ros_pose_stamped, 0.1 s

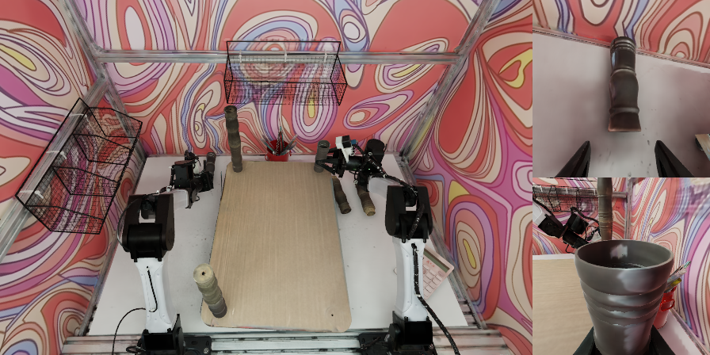R 566 -148 166, 21 98 -1, 98 -21 1, 36. L 572 286 52, 79 -15 -60, 2 -96 26, 55. Camera -112 61 894, 63 -2 -78, -2 -100 1
right_pose: {position: {x: 0.5664, y: -0.1478, z: 0.1664}, orientation: {x: -0.549, y: -0.449, z: -0.551, w: 0.440}}
right_gripper: {position: 0.0355}
left_pose: {position: {x: 0.5721, y: 0.2859, z: 0.0522}, orientation: {x: 0.892, y: 0.068, z: 0.433, w: 0.114}}
left_gripper: {position: 0.0554}

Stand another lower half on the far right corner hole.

right_pose: {position: {x: 0.5663, y: -0.1485, z: 0.1556}, orientation: {x: -0.569, y: -0.421, z: -0.560, w: 0.430}}
right_gripper: {position: 0.0323}
left_pose: {position: {x: 0.5723, y: 0.2859, z: 0.0524}, orientation: {x: 0.891, y: 0.068, z: 0.433, w: 0.114}}
left_gripper: {position: 0.0555}
